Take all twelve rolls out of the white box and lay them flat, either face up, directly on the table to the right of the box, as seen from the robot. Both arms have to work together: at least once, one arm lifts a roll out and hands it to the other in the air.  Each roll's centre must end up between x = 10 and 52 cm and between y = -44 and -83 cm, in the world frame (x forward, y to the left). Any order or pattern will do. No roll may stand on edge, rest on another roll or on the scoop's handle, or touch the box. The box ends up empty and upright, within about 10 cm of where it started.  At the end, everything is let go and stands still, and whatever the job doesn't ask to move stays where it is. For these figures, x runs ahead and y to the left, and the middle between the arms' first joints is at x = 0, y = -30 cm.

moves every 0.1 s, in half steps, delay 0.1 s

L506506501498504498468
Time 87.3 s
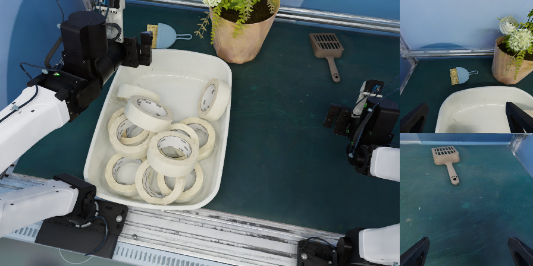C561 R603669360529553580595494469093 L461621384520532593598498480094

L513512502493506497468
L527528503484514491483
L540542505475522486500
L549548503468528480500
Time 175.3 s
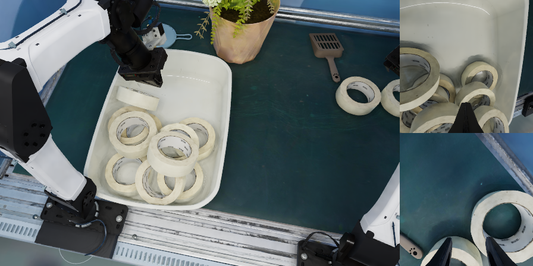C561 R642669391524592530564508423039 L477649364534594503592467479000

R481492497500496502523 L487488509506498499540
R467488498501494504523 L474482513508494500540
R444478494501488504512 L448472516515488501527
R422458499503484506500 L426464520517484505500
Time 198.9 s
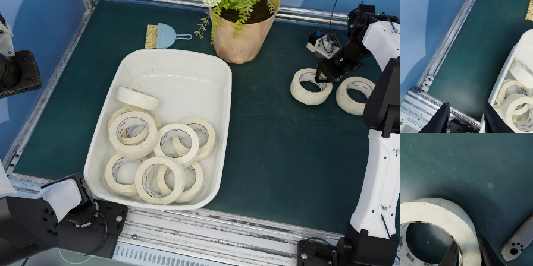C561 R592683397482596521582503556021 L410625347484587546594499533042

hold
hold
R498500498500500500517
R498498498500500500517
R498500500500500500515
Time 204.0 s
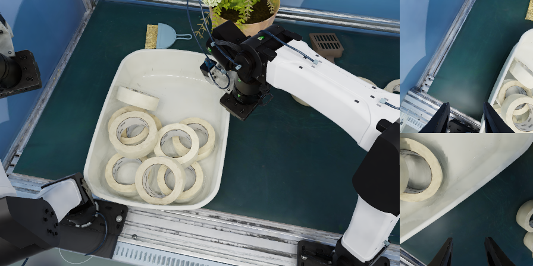C561 R524651347505596527564476573037 L410625347484587546594499533042

R442490487518502497500
R440490485518502499500
R442490483520504498500
R436490474522502500500
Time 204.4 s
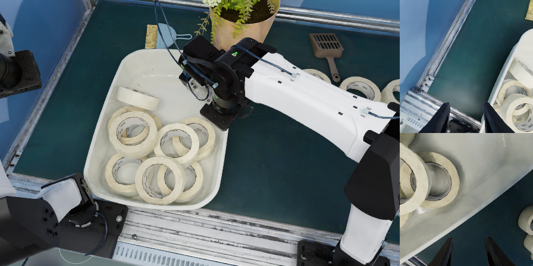C561 R513650342505594533561471573037 L410625347484587546594499533042

R447490478518502501500
R446490476519502503500
R445488476521504502500
R437486467523502504500
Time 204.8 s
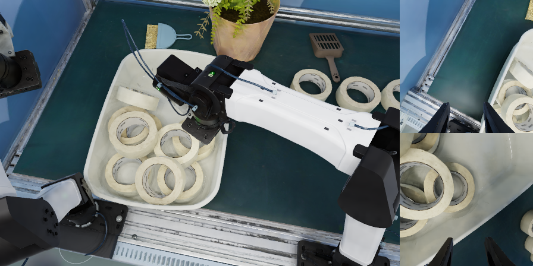C561 R505650336504593538558467574037 L410625347484587546594499533042

R446488474521502504500
R449488469519502504500
R449486469522504506500
R442484460524502508500
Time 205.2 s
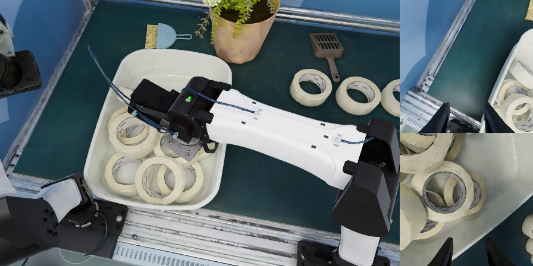C561 R495649328502590544556462574037 L410625347484587546594499533042

R453486466520502506500
R452486464520502508500
R455486468520504510500
R457486467520504510500
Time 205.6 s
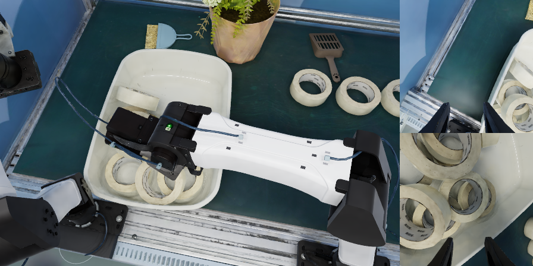C561 R487648319499587550554459573037 L410625347484587546594499533042

R457486467520502510500
R470488483516504509500
R476494492516504509500
R479498498516504509500
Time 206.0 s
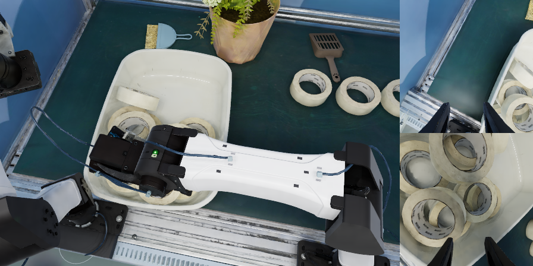C561 R482648313495585553553457573037 L410625347484587546594499533042

R479502496516504509500
R480508492514502508500
R484512493511502506500
R490510500511504504500
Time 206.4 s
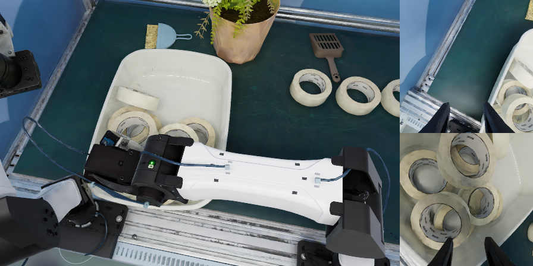C561 R479648311492583556554457572037 L410625347484587546594499533042

R495512505511504504500
R498518509509504502500
R500522508509504502500
R498512509509504502500
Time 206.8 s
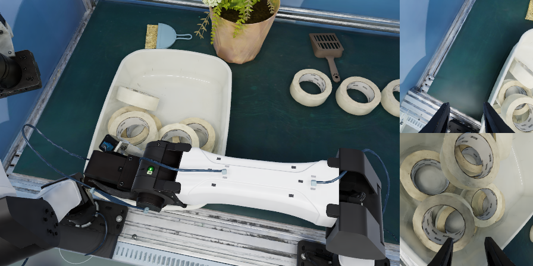C561 R479650311491582556554456572037 L410625347484587546594499533042

R498506509509504504500
R498502509509504502500
R500502508509504502500
R502502508509504502500
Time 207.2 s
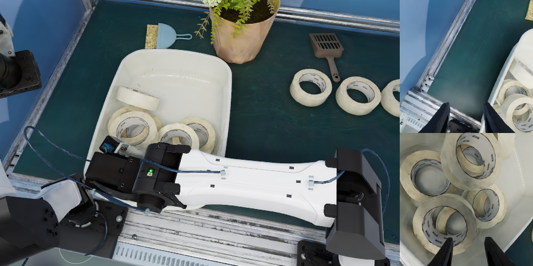C561 R478651311491582557555457572037 L410625347484587546594499533042

R502502508509504502500
R502500508508504500500
R502498508508504500500
R502498508509504502500
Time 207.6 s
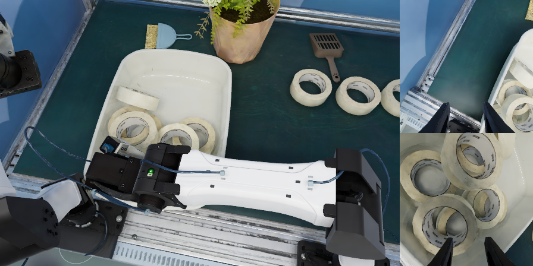C561 R478651311491582557555457572037 L410625347484587546594499533042

R502498508509504502500
R502498508508504500500
R502498508508504500500
R502498508508504500500
R502498508508504500500
R502498508508504500500
R501500506506504501500
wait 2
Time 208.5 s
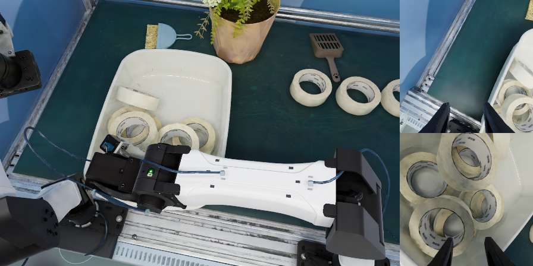C561 R479651312491580559556455570037 L410625347484587546594499533042

R498504498
R498504498
R500504498
hold
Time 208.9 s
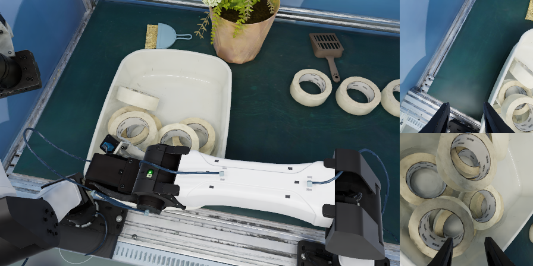C561 R478651312492580560556454569037 L410625347484587546594499533042

hold
hold
R500508502500498502525
R501512504500498502525
R504518511503498504513
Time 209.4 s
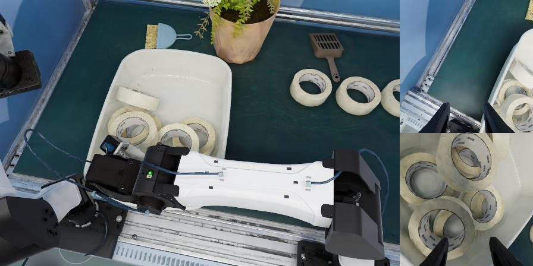C561 R479653312492580560556454569061 L410625347484587546594499533042

R503516518503496506500
R505518524503496507500
R503510526504496509500
R499502529504498511500
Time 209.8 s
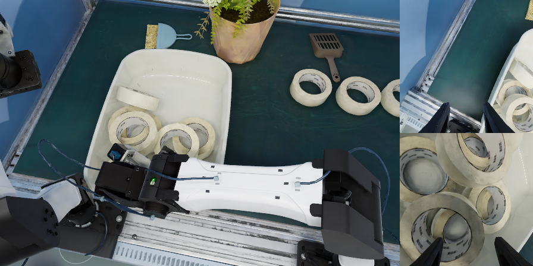C561 R481661313493580560554453569061 L410625347484587546594499533042

R495496527505498513500
R494488522503496514500
R495486517502496512500
R495482515502496510500
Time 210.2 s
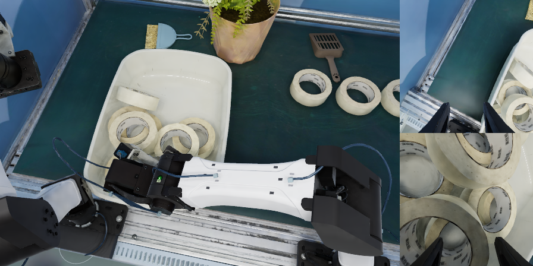C561 R481665316492579560555453569061 L410625347484587546594499533042

R494482513502498510500
R496484513500498510500
R498484513500498508500
R500486512499498506500
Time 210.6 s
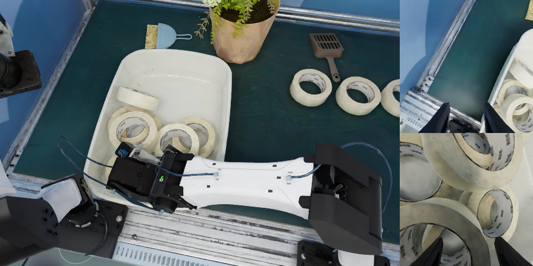C561 R481667318491579561555453569061 L410625347484587546594499533042

R498486511499498506500
R497486507499496506500
R499484504499496506500
R499484504499498506500
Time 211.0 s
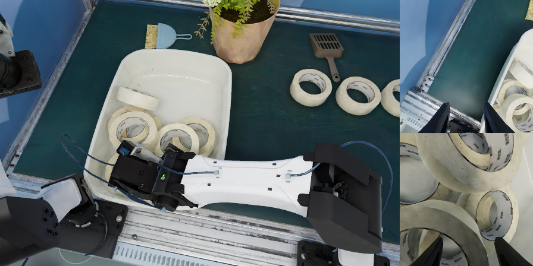C561 R481667318491578561555453569061 L410625347484587546594499533042

R496480503499498506500
R497478505499498506500
R497478505499498506500
R496478503499498506500
R497478505499498506500
R496478503499498506500
R499480504499498506500
R499480504499498506500
R499480504499498506500
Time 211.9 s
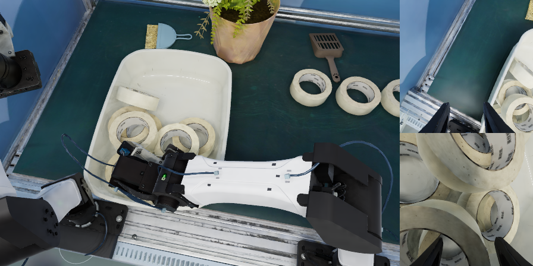C561 R481667318491578561556453569061 L410625347484587546594499533042

R498478502499498504500
R498478502
R498478502
R498478502499498504500
R498478502
R498480500
R498484500
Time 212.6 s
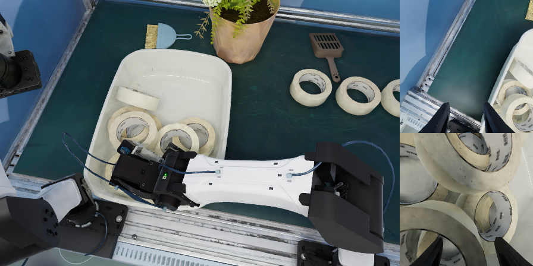C561 R481667319490578562556453568061 L410625347484587546594499533042

R498486498
R498486498
R498486498
R498486498
R498486498
R498488500
R498490500
R498496500
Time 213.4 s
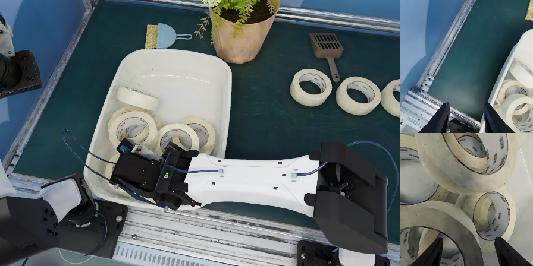C561 R481665319489578561556454569061 L410625347484587546594499533042

hold
hold
R498498500498500502460
R498498500498500500460
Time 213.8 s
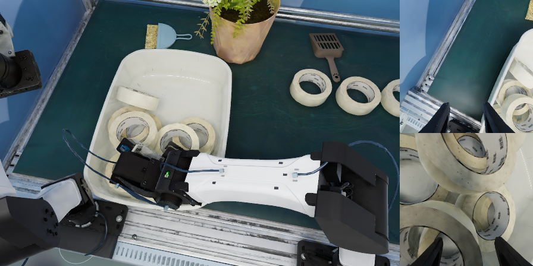C561 R481665319489579561556454569043 L410625347484587546594499533042

R498498500500500500460
R496498499500500502477
R496496501500500502479
R496496501500500502479
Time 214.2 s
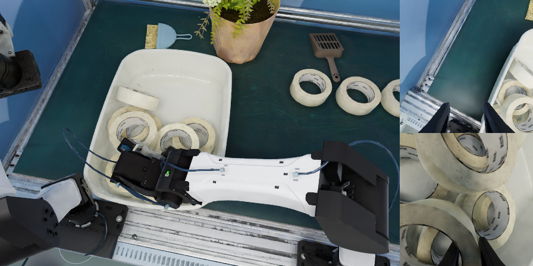C561 R481665319489579561555454570022 L410625347484587546594499533042

R496496501500500502479
R496496501
R494496499
R496496501
R496498501
R494488501
R494478501
R492452502
R490430502
R497410507
R508402509500502502490
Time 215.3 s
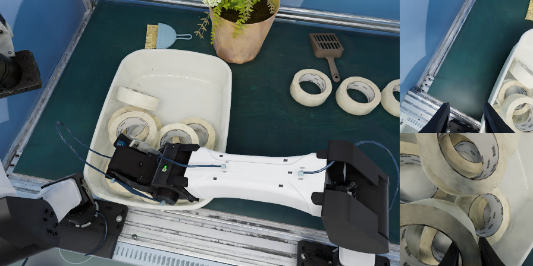C561 R480658319488579560556455570022 L410625347484587546594499533042

R535416524498508500490
R555434540498514500490
R554462539498514498490
R559478542495516497490
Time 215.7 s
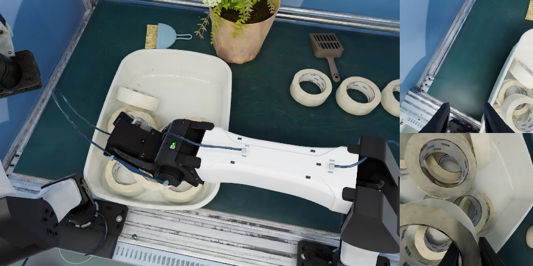C561 R486647325491580560560456567022 L410625347484587546594499533042

R557484542496516499490
R564484547494518503490
R550484535497514505490
R555488532496514503490
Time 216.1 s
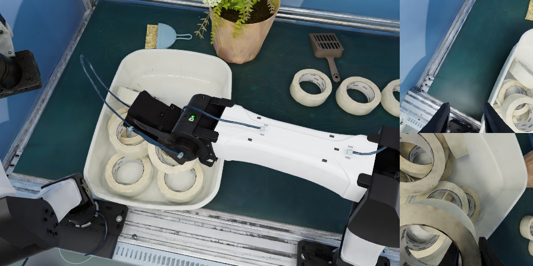C561 R495644333497581558567459562022 L410625347484587546594499533042

R561496531494514501490
R571502533492518500490
R558502528494514501490
R560498527496516501490
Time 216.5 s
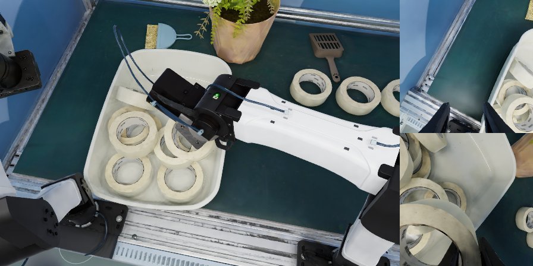C561 R506643339502583556573461556022 L410625347484587546594499533042

R563498523496516503490
R574498525494518503490
R559500519494514503490
R563498521494516503490
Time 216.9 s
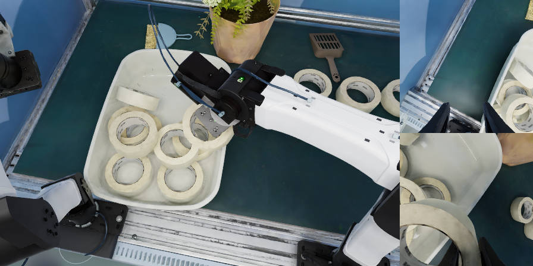C561 R517642344506584554579463549022 L410625347484587546594499533042

R564502516494516503490
R576504516492518502490
R561502511494514501490
R565502510494516503490
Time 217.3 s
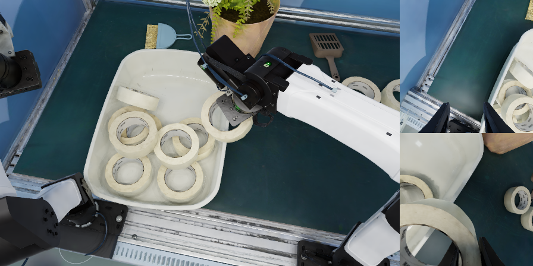C561 R528641347510586550584466541022 L410625347484587546594499533042

R568504505494516503490
R580506503493520503490
R562504504494516503490
R563504500494516503490
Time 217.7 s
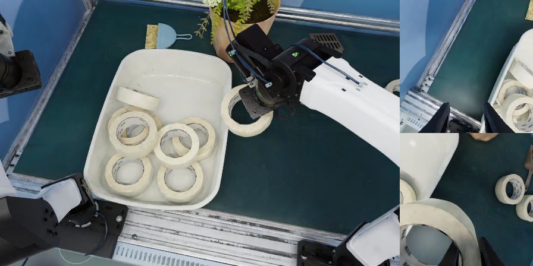C561 R540641349514587547589469532022 L410625347484587546594499533042

R566506495495518505490
R578508493493520505490
R562504496495516505490
R560506497495518505490
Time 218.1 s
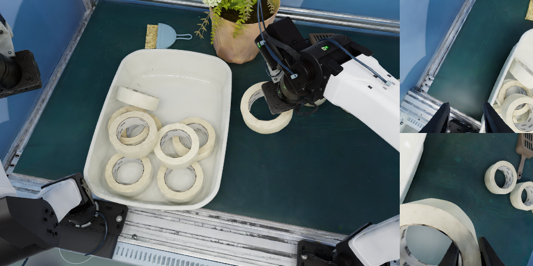C561 R550640349516588544593471524022 L410625347484587546594499533042

R564512496493518505490
R576516494491522508490
R558514495493518505490
R553516502495516505490
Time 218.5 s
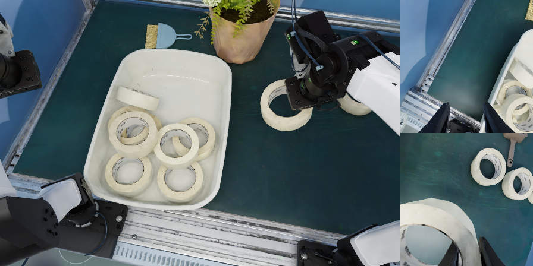C561 R564640349519590539596475511022 L410625347484587546594499533042

R555522510495518507490
R570528515496522509490
R582530523496526509490
R575534528498524511490
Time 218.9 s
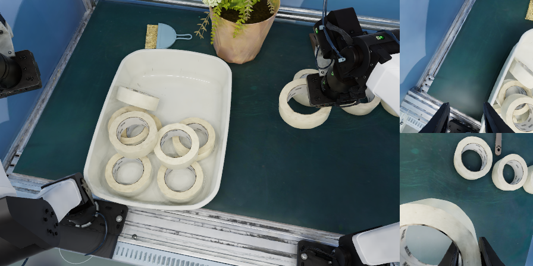C561 R576642350521591535598478499022 L410625347484587546594499533042

R570538534498522511490
R544538530498514509490
R546538526498514509490
R555536524500516508490
